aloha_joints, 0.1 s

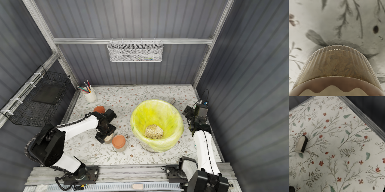R joints -17 56 41 -22 5 18, 304 -408 196, 74 -30 -60, -50 -84 -20, 94. L joints -32 89 54 -54 0 -85, 213 175 49, -1 1 -100, 81 -59 -1, 82. Camera -130 -71 883, 65 -1 -76, -2 -100 0
[-0.559, 1.559, 0.939, -0.940, -0.004, -1.489, 0.87, -0.294, 0.975, 0.713, -0.377, 0.088, 0.313, 1.00]

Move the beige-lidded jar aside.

[-0.546, 1.527, 0.974, -1.007, -0.005, -1.421, 0.70, -0.294, 0.975, 0.713, -0.377, 0.088, 0.313, 1.00]
